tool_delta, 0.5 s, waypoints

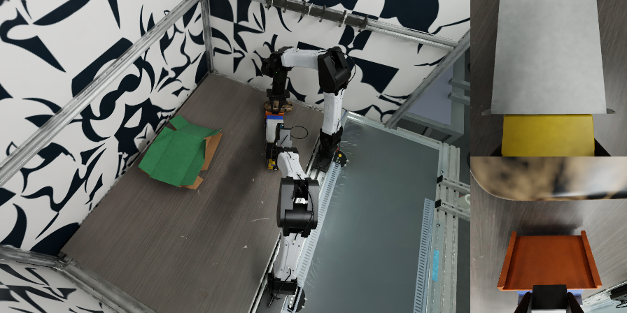R 194 853 751, -2 93 -36, 100 -1 -6, 29. L 182 886 545, 4 81 58, 100 0 -6, 58. Camera 944, 0 87 50, 100 0 0

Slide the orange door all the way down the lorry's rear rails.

R502500500500501500486 L508500512501498500487
